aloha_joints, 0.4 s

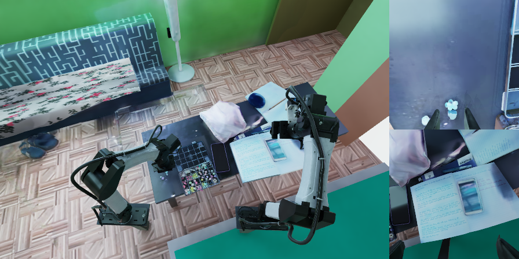R joints -12 78 99 -84 -6 -11, 277 -349 310, 47 1 -88, 2 -100 0, 92. L joints -38 96 55 -48 0 -51, 214 142 26, 1 -1 -100, 24 -97 1, 23. Camera -142 -20 993, 52 2 -85, 3 -100 -1
[-0.660, 1.673, 0.953, -0.845, 0.007, -0.896, 0.25, -0.211, 1.358, 1.731, -1.474, -0.106, -0.199, 1.00]

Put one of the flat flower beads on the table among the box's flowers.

[-0.659, 1.710, 0.952, -0.831, 0.010, -0.896, 0.25, -0.211, 1.358, 1.731, -1.474, -0.106, -0.199, 1.00]
